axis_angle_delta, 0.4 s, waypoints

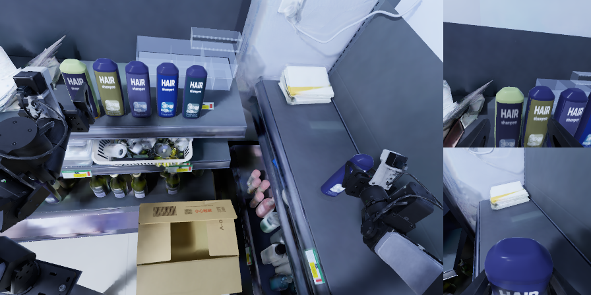R 435 -408 175, 96 6 -28, 5 -100 -5, 55. L 331 323 276, 96 28 8, 27 -96 9, 66. Camera -1 2 698, 58 -4 -82, 21 -96 20

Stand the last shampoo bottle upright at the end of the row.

right position: 2.2 5.9 5.9; rotation: -0.27 -0.91 0.32 6.8; gripper: 1.5
left position: -0.3 0.8 -3.9; rotation: 0.20 0.94 0.29 8.9; gripper: 6.5
